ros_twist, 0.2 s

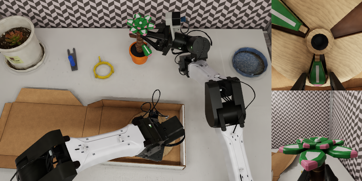R 558 -29 193, 8 96 25, 100 -8 -2, 24. L 206 -37 25, 14 -2 -99, -22 -97 -1, 40. Camera -1 -5 851, 46 1 -89, 1 -100 0

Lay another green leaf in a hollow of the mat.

right_twist: {linear: {x: 0.000, y: 0.000, z: 0.000}, angular: {x: 0.00, y: 0.00, z: 0.00}}
right_gripper: {position: 0.012}
left_twist: {linear: {x: 0.001, y: -0.001, z: 0.059}, angular: {x: -0.02, y: -0.01, z: -0.01}}
left_gripper: {position: 0.040}
